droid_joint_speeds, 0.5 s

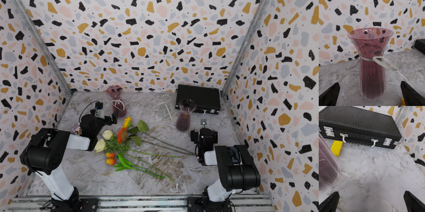R joints 4 90 19 43 16 -5, 368 -337 81, 87 -25 -44, -17 -96 21, 98. L joints -11 104 37 61 5 1, 469 208 153, 96 -26 -10, -26 -96 0, 98. Camera -132 -60 888, 65 -2 -76, -1 -100 2

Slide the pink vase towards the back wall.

[0.00, 0.00, 0.00, 0.00, 0.00, 0.00, 0.00, -0.08, 0.19, 0.31, -0.10, -0.13, -0.02, 0.00]
